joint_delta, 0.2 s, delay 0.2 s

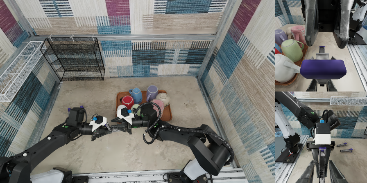R joints 42 87 41 39 -49 -6, 218 58 227, -1 100 -7, 100 1 0, 28. L joints -17 70 35 -13 59 43, 218 88 154, 7 -92 -38, -100 -9 2, 16. Camera -123 -58 883, 64 -1 -77, -3 -100 -2

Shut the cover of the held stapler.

R530556555494500493501 L500500500500500500484
